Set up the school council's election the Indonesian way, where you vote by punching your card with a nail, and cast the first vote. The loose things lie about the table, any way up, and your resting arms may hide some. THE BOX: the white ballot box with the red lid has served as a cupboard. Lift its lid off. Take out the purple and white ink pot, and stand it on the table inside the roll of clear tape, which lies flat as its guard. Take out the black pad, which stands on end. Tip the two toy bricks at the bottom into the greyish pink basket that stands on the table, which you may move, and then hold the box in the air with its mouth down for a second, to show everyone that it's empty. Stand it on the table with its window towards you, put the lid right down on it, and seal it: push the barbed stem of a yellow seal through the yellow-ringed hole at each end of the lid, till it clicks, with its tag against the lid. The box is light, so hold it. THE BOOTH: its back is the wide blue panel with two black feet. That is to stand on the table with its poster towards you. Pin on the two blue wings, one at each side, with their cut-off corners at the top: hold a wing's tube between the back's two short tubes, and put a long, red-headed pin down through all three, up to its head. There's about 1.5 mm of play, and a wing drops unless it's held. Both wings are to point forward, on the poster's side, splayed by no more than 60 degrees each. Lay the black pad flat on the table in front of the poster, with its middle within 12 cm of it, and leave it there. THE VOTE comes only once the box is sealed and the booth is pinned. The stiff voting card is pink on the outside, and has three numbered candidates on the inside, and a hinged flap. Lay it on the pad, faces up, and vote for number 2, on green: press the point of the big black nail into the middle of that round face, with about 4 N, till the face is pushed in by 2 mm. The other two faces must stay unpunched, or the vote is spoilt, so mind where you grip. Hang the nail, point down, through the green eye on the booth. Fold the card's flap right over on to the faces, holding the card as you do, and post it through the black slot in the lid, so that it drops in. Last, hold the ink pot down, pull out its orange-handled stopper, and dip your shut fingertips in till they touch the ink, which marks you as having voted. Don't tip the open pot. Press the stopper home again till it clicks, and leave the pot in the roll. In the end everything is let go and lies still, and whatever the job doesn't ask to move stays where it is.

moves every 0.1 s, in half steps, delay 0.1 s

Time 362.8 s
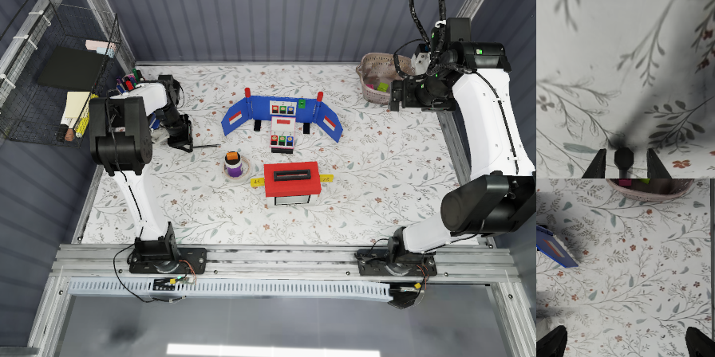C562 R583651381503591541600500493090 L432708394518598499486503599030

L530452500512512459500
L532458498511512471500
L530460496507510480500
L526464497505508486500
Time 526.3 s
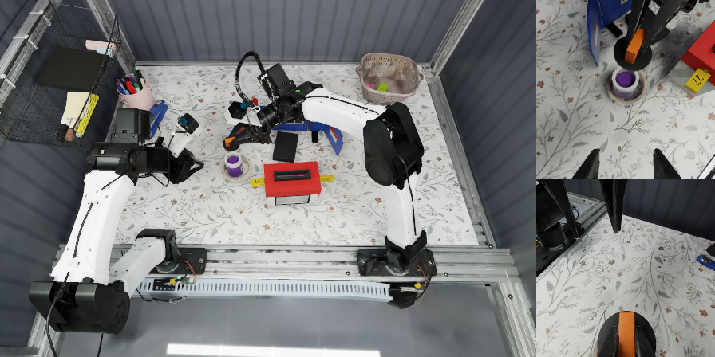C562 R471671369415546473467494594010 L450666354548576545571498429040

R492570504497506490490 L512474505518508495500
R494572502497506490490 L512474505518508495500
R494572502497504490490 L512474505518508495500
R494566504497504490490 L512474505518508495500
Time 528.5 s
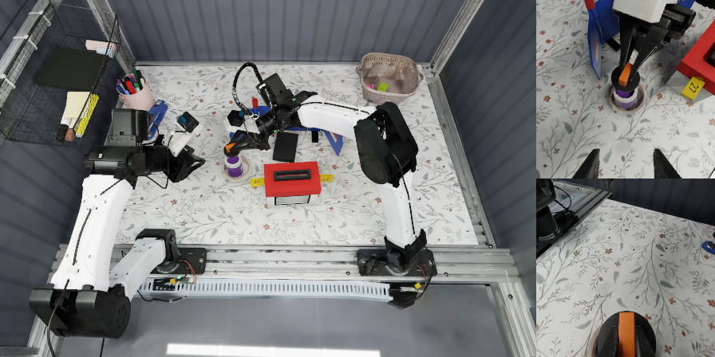C562 R470680370416548474468496595010 L452663355551571549568502427040

R500508500
R500504500
R500504500
R500504500
R502504500
R502504500
R502504500
R502504500
R500506500
R500508500
R500514500498500502490
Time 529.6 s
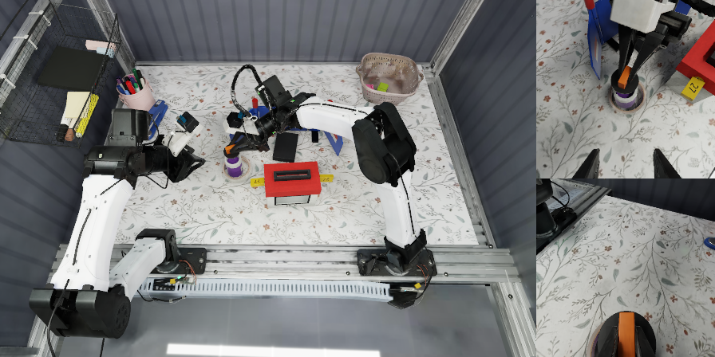C562 R469682370417549475469496595010 L452663355551571549568502427040

R500518500
R498522500
R498520500496500504490
R498516500
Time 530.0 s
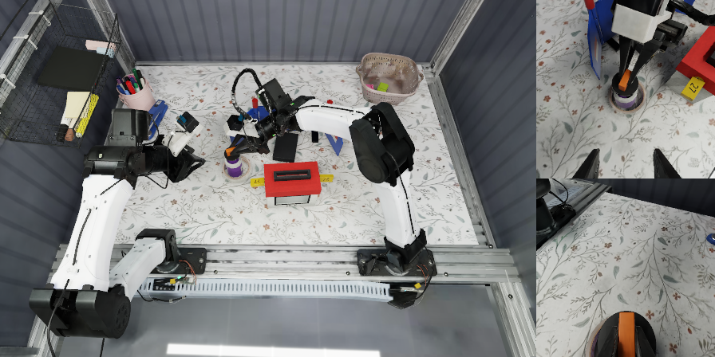C562 R469685370417549475469497595010 L452663355551571549568502427040

R498516500496500502490
R498512500494498502490
R500512500
R500512498494498500490
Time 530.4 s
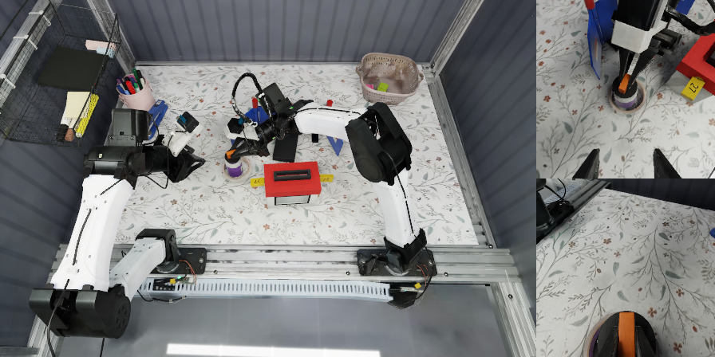C562 R469688370417549474470498595010 L452663355551571549568502427040

R500510500
R504520500494500496490
R506528498494502492490
R510534499493502490490
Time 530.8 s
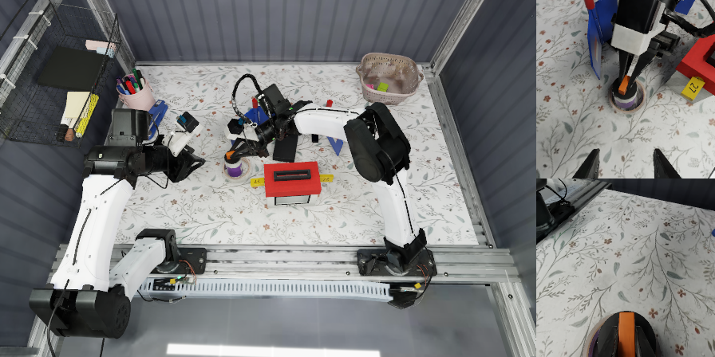C562 R469689370417548474469499595010 L452663355551571549568502427040

R512542499491504486490
R516548497491504484490
R518554499491506482490
R520552497491506480490
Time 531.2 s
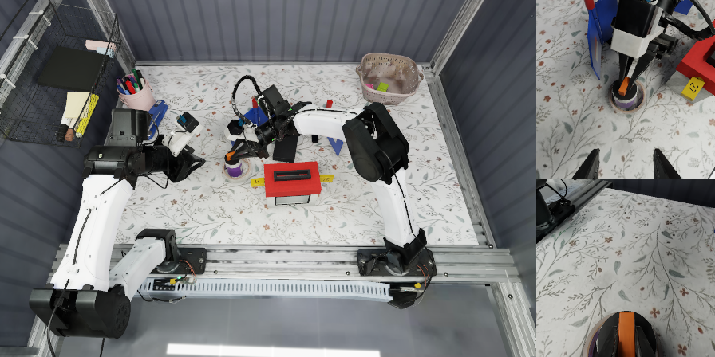C562 R469690370417548473469500595010 L452663355551571549568502427040

R522560497491508478490
R524564497491508476490
R526570497489508475490
R526574497489508473490
R528580497489508473490
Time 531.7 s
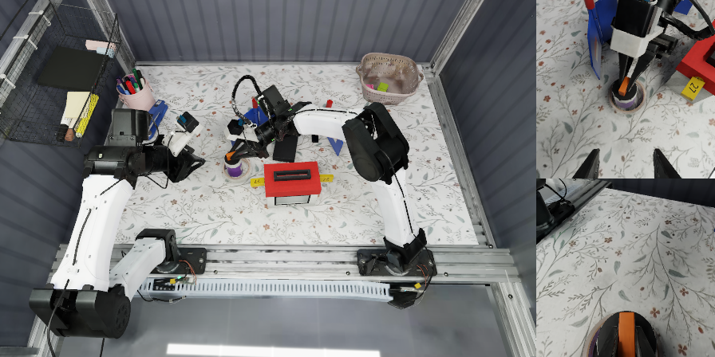C562 R469690370417548473469500595010 L452663355551571549568502427040

R528582499490510470490
R528582497490510470490
R530584498490510470490
R530584496490508470490
R530584496490508470490
R530584498490508470490
R530584498490510470490
R530584496490510470490
R530584498490508470490
R530584496490508470490
R530584496490508470490
R530584496490510470490
R530584496490508470490
R530586496490510468490
R532590496490510468490
R534596496490510466490
R538602496488510463490
R538602496488510463490
R540606494488512461490
R542612494488512459490
R544614494488512459490
R546620494488512457490
R548624494486514455490
R548626494486514455490
R548626494486514453490
R548626494486514455490
R548626494486514455490
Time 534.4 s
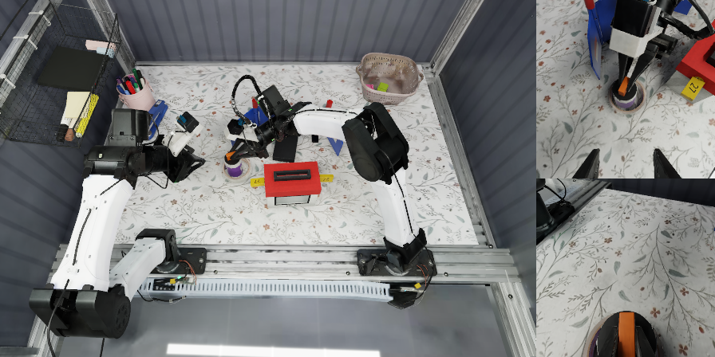C562 R469690370417548473470501595010 L452663355551571549568502427040

R548626494486514455490
R548626494488512455490
R548626494488512455490
R548626494488512455490
R548626494486514453490
R548626492486514453490
R548626492486514455490
R548626494488512455490
R546620494488512457490
R544616494488512457490
R540602494490510462490
R536590494490508466490
R530574496493508472490
R524560497493506478490
R520546497495504482490
R514532497497502488490
R510518499498500492490
R506506500500498498490
R504502500
R504498500500498500490
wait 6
R502500498498500498524
R500500498498500498524
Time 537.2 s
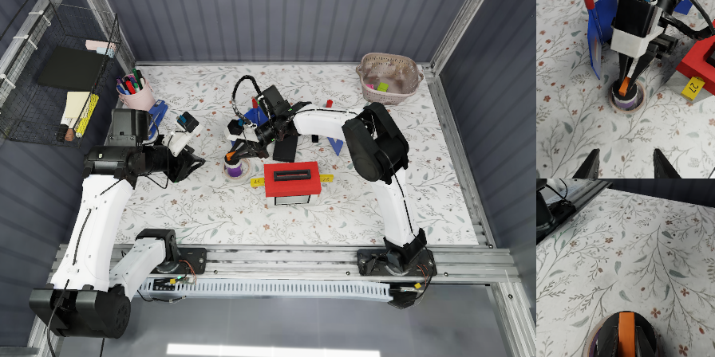C562 R469690370417548472469501595012 L452663355551571549568502427040

R500498500500500500519
R498498504
R498496504
R498496504
R502492506
R506488506
R516480507
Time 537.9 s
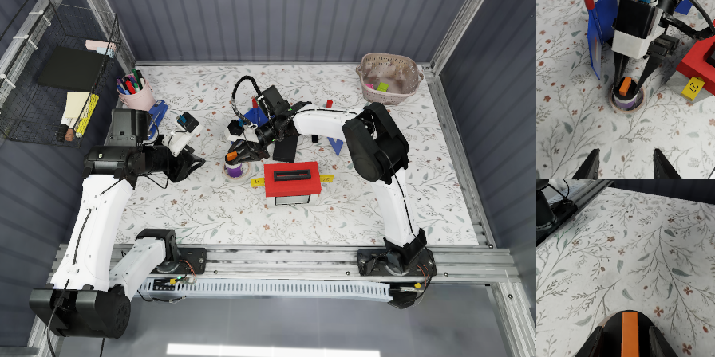C562 R469690369417549472468502595033 L452663355551571549568502427040

R525470511
R537446516
R545422520
R551398519506502504500
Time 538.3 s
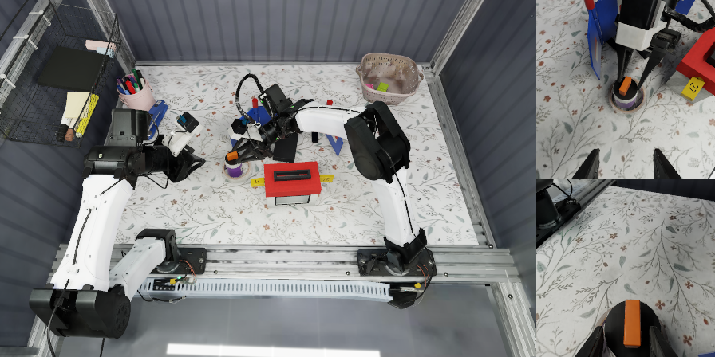C562 R473690370418549470468504595033 L452663355551571549568502427040

R549376516512500509500
R552356507521498515500
R558348501529498521500
R564364505527504517500
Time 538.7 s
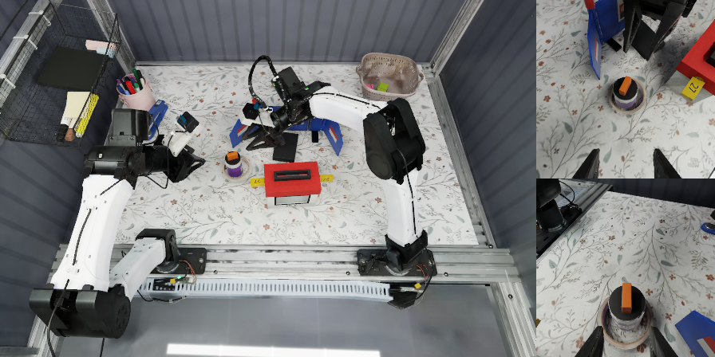C562 R481677374417550474470501595033 L452663355551571549568502427040

R567382511523510511500
R598418533503536490500
R629444555487562473500
R653464564474584461500
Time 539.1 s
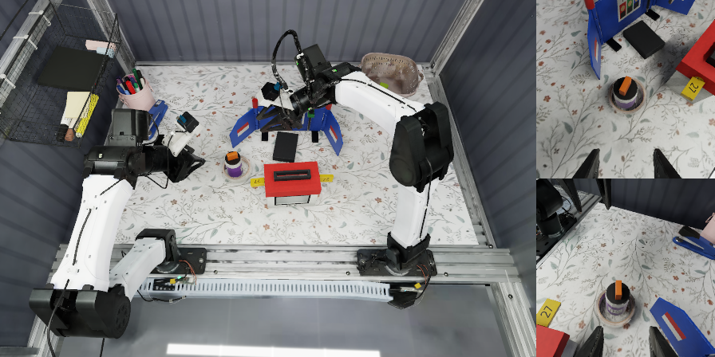C562 R493662378415550486479492598033 L452663355551571549568502427040

R661476562468594456500
R662488544464598458506
R666494536462600460506
R671490521464604464500
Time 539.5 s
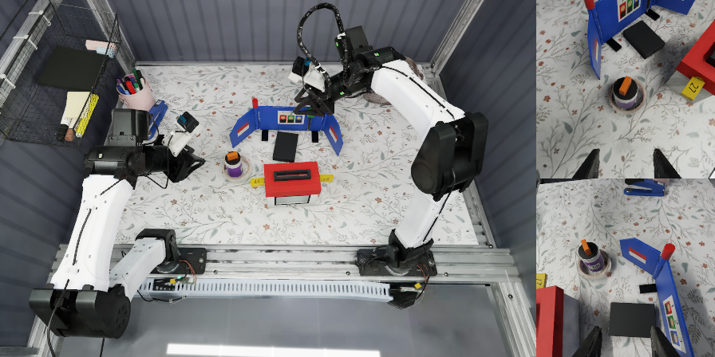C562 R517658389426566513523506597037 L452663355551571549568502427040

R677486511466606466500
R678482495472608469500
R677480485474608471500
R677478471479608473500
